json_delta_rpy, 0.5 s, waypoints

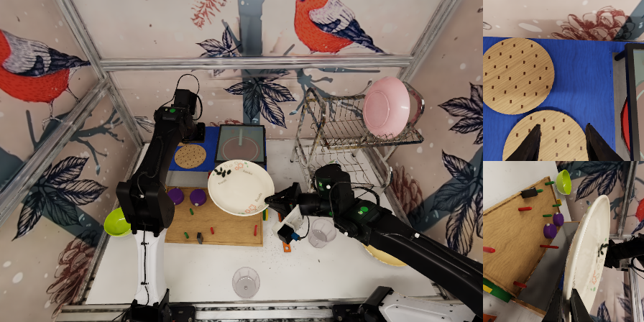R 259 -18 246, 31 85 -42, 28 34 90, 6. L 553 237 224, 55 0 -83, -2 -100 -1, 44. Camera -48 61 797, 64 0 -77, -1 -100 -1

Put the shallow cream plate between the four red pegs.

{"right": {"position": {"x": -6.8, "y": 8.6, "z": -78.2}, "rotation": {"roll": -7.4, "pitch": -0.7, "yaw": 3.2}, "grip": 0.00}, "left": {"position": {"x": 0.0, "y": 0.0, "z": -0.3}, "grip": 0.49}}
